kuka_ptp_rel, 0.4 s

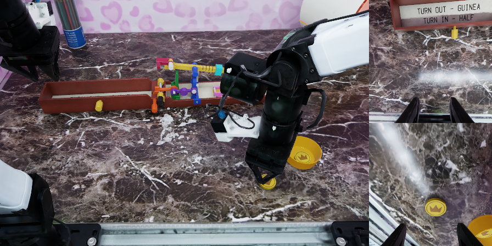R joints 55 87 52 -56 -2 -6, 130 -103 58, -4 0 -100, 88 -47 -4, 58. L joints 3 75 73 -76 1 3, 249 316 194, 20 0 -98, 0 -100 0, 37. Camera -219 45 540, 70 1 -72, 0 -100 -2

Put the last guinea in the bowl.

R: PTP_REL {A1 -0.27, A2 0.01, A3 0.05, A4 -0.11, A5 -0.09, A6 -0.34}
R: GRIP(57.7)
L: GRIP(36.9)
